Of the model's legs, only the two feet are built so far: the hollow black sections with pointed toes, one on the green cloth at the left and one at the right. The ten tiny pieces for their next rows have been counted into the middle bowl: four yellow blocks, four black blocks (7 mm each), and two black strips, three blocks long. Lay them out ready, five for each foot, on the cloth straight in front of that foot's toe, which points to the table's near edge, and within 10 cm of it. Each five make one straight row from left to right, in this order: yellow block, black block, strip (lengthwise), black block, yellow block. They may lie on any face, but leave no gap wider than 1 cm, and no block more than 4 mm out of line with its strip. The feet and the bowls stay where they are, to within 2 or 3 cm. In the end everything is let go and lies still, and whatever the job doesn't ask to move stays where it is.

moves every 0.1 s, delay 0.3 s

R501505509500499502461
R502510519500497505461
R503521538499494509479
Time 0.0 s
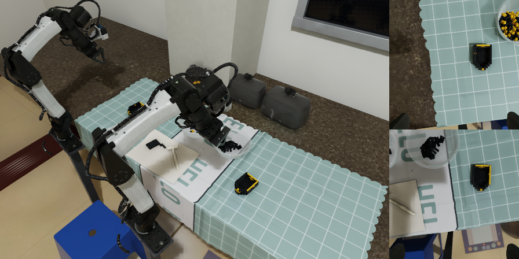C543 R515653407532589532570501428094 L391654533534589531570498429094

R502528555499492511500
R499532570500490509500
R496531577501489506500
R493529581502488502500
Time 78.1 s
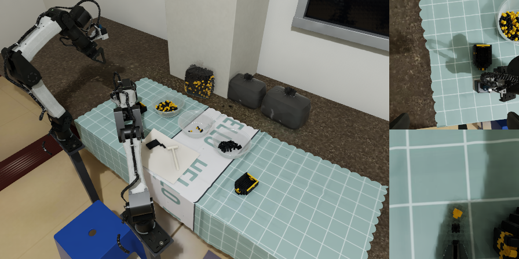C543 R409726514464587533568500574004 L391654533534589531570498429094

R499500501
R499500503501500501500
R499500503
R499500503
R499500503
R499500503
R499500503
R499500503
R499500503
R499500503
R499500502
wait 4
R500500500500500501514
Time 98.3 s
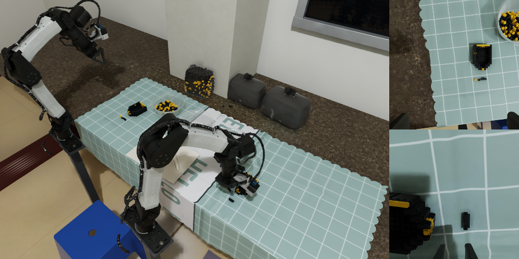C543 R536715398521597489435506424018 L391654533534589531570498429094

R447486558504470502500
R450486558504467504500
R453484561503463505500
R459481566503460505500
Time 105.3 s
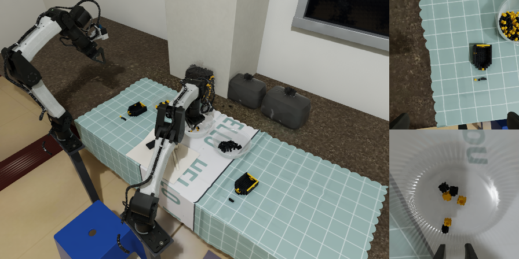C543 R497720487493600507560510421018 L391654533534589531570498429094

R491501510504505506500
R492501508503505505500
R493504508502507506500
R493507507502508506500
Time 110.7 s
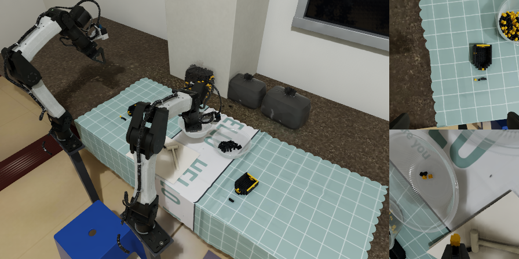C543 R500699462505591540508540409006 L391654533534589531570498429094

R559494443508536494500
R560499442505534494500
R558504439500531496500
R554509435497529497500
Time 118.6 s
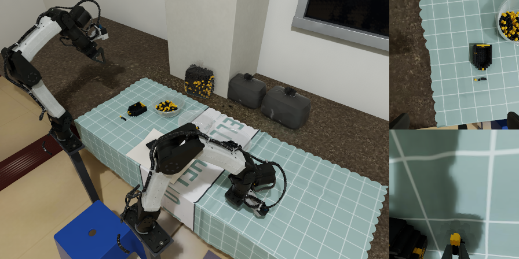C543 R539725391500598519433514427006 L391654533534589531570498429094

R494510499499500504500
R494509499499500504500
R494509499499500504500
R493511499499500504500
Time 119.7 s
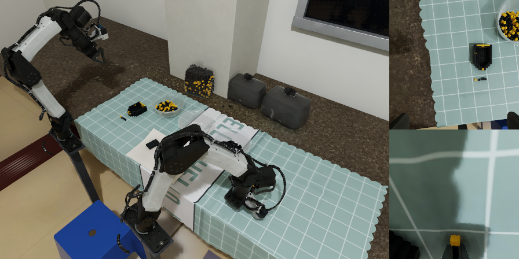C543 R538728391496598518433511427006 L391654533534589531570498429094

hold
hold
hold
hold
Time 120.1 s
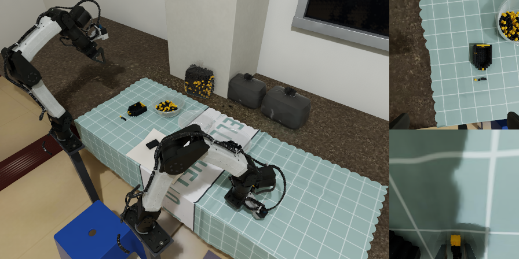C543 R539728391496598518433511427015 L391654533534589531570498429094

R502491500501500497500
R506482501501500494500
R509464504502498488495
R512447507503496482495
R500440523502488480494
R485445538500479482495
R466462555496467487500
R452477561492460492500
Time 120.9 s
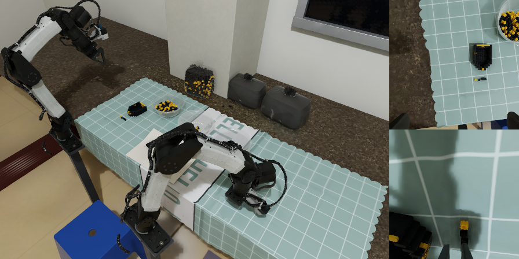C543 R541720391505598520435519426009 L391654533534589531570498429094

R449486554489456494500
R451489546488455493500
R459487539488455491500
R465484538489453489500
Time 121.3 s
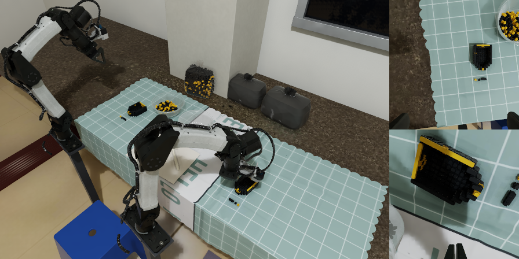C543 R534708410513596523467526409002 L391654533534589531570498429094

R471482538490452488500
R474485538490452489500
R475491536489451490500
R476497535488451491500
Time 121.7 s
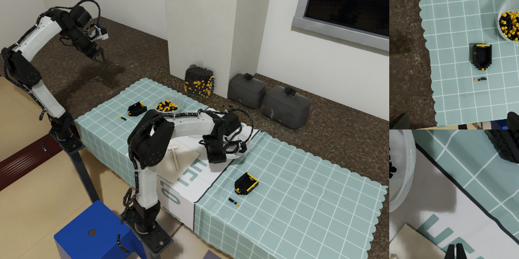C543 R520706426509598519515518403002 L391654533534589531570498429094

R477499534489450492500
R478498535490449492500
R480497537491449493500
R479498539491448493500
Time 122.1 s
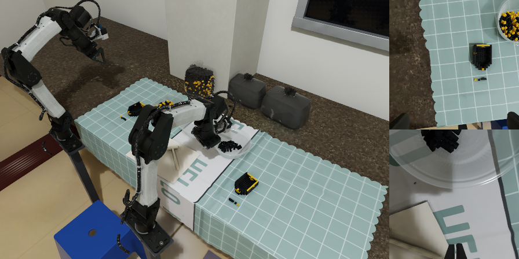C543 R513703441509598517561508421002 L391654533534589531570498429094

R479499541492448495500
R478500542492448496500
R479501539492453498500
R478502535492457500500
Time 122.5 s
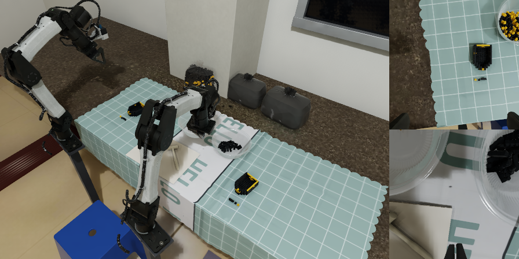C543 R508702456507599516592500460002 L391654533534589531570498429094

R483505541497464499500
R488508550502468498500
R491519548504473499500
R492529543503476500500
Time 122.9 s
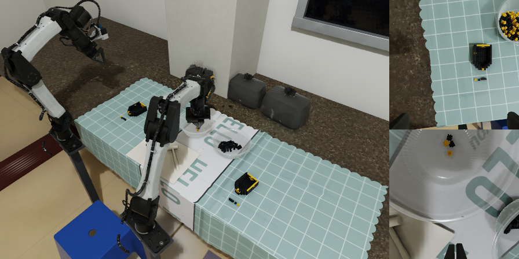C543 R505702472505599515600494504002 L391654533534589531570498429094

R489539527500482503500
R487542518498487505500
R485535512498490506500
R486527514501491505500
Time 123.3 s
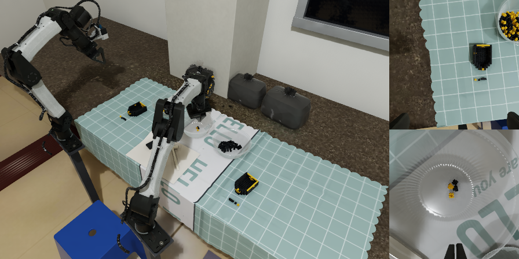C543 R506708487504598519596491528002 L391654533534589531570498429094

R488514513503493503500
R489505512504495502500
R489502509503496502500
R489502507502497502500
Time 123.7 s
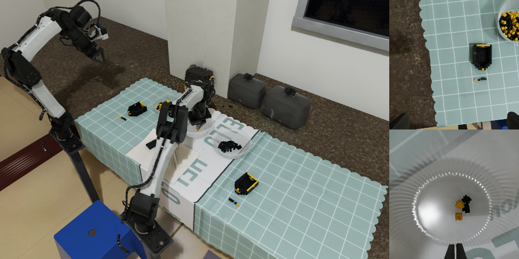C543 R504720488498599515593497536002 L391654533534589531570498429094

R489503506501498502500
R489503506
R489503506
R489503506
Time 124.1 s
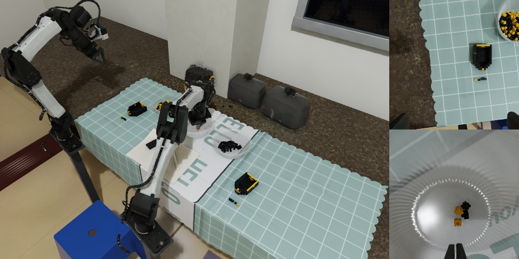C543 R504720490497599516592497538002 L391654533534589531570498429094

R490502506
R489503506
R491502505
R492502504
R493502504
R493502504
R494502504
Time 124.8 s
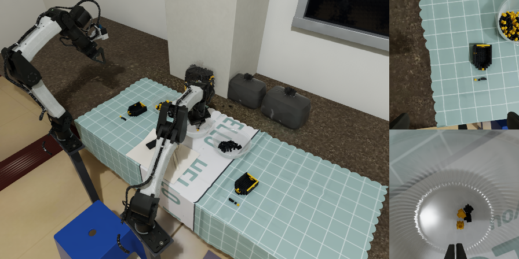C543 R503720490496599517592497539002 L391654533534589531570498429094

R493502504
R493502504
R493502504
R493502504
R493502504
R494502503
R496501502
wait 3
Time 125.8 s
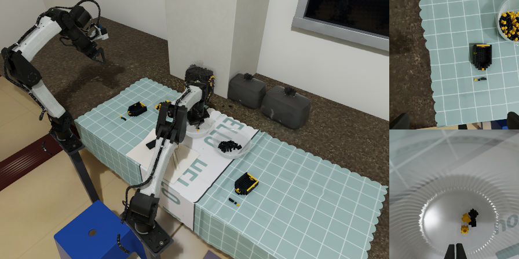C543 R502721491495598517592498540002 L391654533534589531570498429094

hold
hold
hold
R500502502501499501500
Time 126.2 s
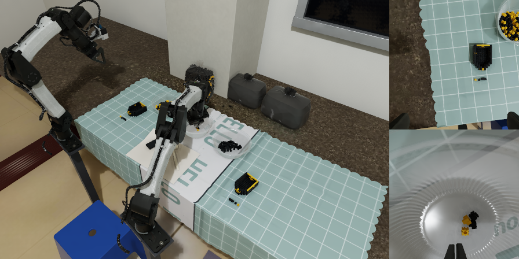C543 R501721491495598517592497540002 L391654533534589531570498429094

R500503504502498501500
R499504507503498502500
R499506508504497502500
R500506506503497501500
R500509503501497501500
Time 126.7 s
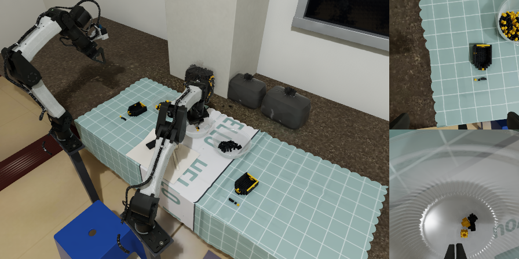C543 R501720492495598519592497540002 L391654533534589531570498429094

R500512499
R500514497497498501500
R500516495496499501500
R500516495496499501500
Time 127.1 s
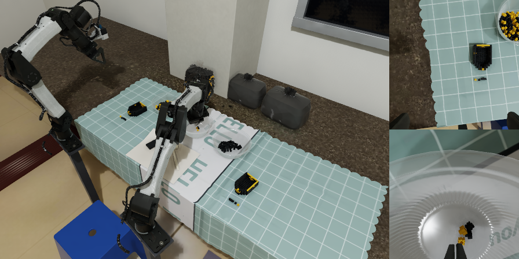C543 R501721495493597523591497541002 L391654533534589531570498429094

R500512495497499501500
R500510495497499501500
R500512494496499501500
R499514494496499501500
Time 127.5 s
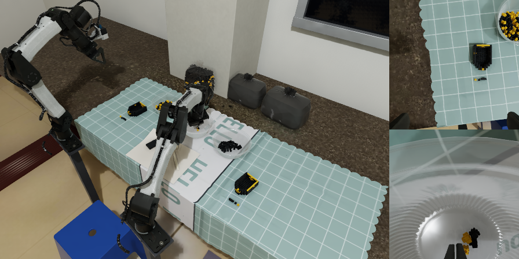C543 R501724494492598520591499541002 L391654533534589531570498429094

R499514494496499501500
R500512495497499501500
R500512494496499501500
R499514494496499501500
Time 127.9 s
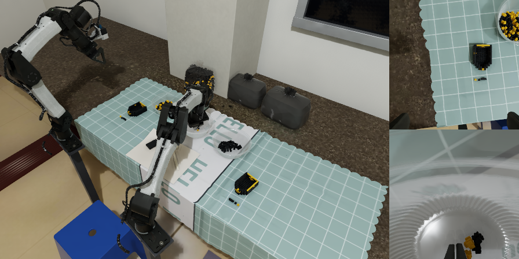C543 R500726494492598519591500541002 L391654533534589531570498429094

R499515494496499501500
R500500500500500500500
hold
hold
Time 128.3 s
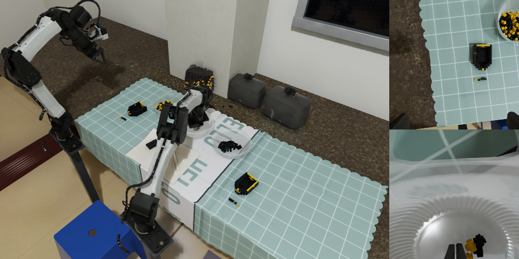C543 R500727493491598518591500541002 L391654533534589531570498429094

hold
R500501499500500500531
R500501499500500500531
R500501499499500500517
R499501498
R499501498
hold
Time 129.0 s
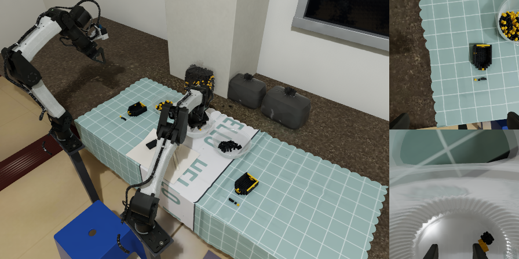C543 R500727494492598519591500541032 L391654533534589531570498429094

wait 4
R500492501501500499495
R501484502503500499495
R502469504506500498492
R503455507509500496492
R510455495503505493492
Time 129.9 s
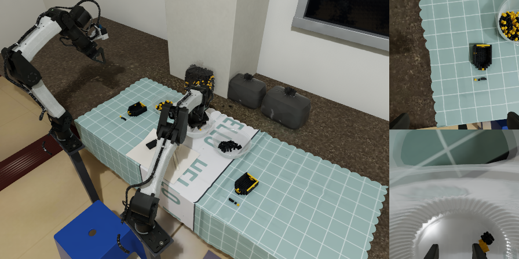C543 R500727494492598519591500541030 L391654533534589531570498429094

R518455484496511490492
R519463492498509491492
R517472504503505493493
R510492504502501497494
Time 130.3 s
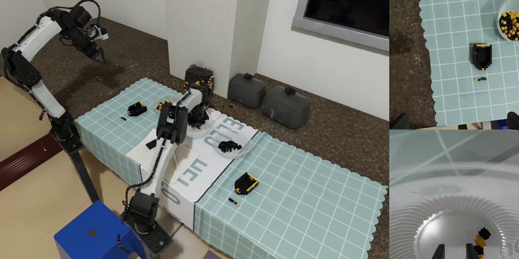C543 R501725493493598519592499540018 L391654533534589531570498429094

R504509498499499500495
R502512499499498501500
R501507502502496501500
R501505501502496501500
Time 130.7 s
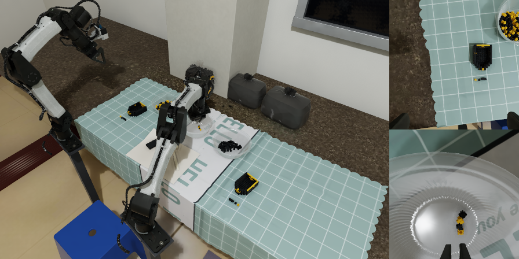C543 R504717495499598522593493536006 L391654533534589531570498429094

R502504501502497501500
R503500502
R504498503
R504498502
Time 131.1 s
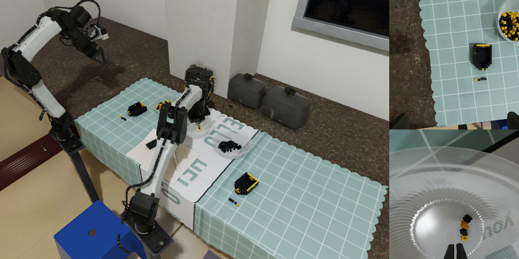C543 R503720495497598520592494538003 L391654533534589531570498429094

R504498502
R504498502
R504498502
R504498502
R504498502
R503498502
R501498501
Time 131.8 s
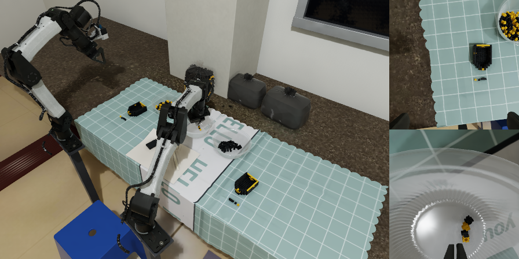C543 R503720495497598521592495539003 L391654533534589531570498429094

hold
hold
R501498499
R501497499
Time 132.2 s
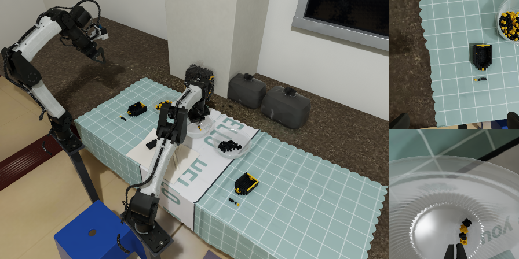C543 R503720496497597522591494540003 L391654533534589531570498429094

R501496499
R502495500
R502495500
R501495500
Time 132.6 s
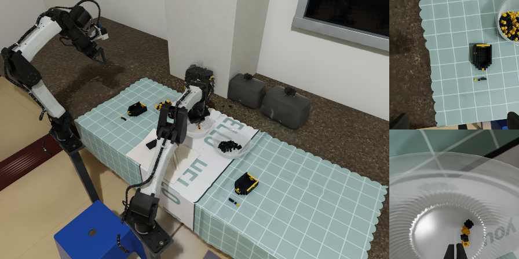C543 R503721496497598522591494540003 L391654533534589531570498429094

R502495500
R502495500
R502495500
R502495500
R502495500
R501497502501499499500
R501498505502498499500
R501500507503497499500
R501501508503498499500
R501504506
R500507504501499500500
R500510501
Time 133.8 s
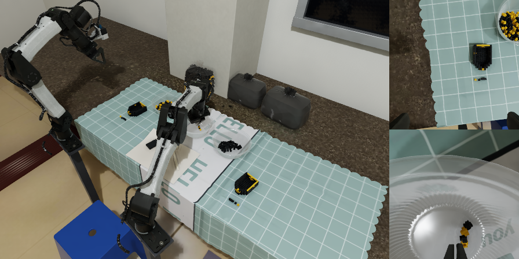C543 R503721496497597523591493542003 L391654533534589531570498429094

R500512499498500501500
R499514497497500502500
R499513498497500502500
R499512498497500501500
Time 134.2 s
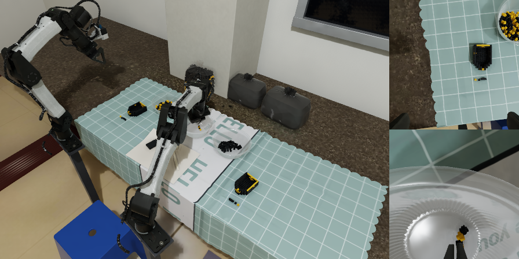C543 R503721497497597525590492542003 L391654533534589531570498429094

R499510498
R500507499498500501500
R500508498
R500510497
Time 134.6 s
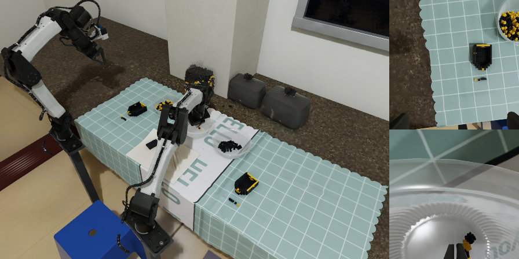C543 R503725497495597522590495543003 L391654533534589531570498429094

R499511497497500501500
R499513496496500501500
R499513496496500501500
R500500500500500500500
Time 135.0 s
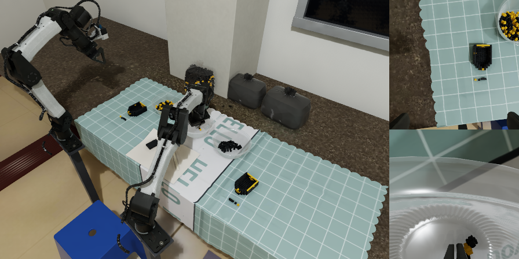C543 R503726497495598522590495543003 L391654533534589531570498429094

R500500500
hold
hold
R500501499499500500520
